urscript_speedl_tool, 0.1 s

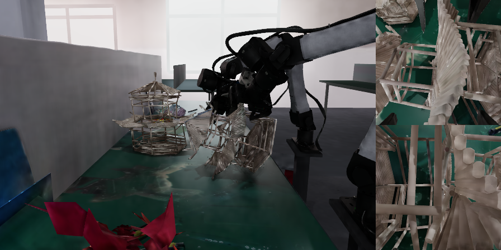R 126 207 1026, -6 66 -75, -93 -31 -20, 72. L 153 153 887, -31 70 65, 95 21 22, 73. Camera 349, 0 20 98, 100 0 0

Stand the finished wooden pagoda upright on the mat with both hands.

speedl(in_tool([0.000, 0.000, 0.000, 0.00, 0.00, 0.00]), a=5) # right
rq_move(54) # right
speedl(in_tool([0.000, 0.000, 0.000, 0.00, 0.00, 0.00]), a=5) # left
rq_move(56) # left
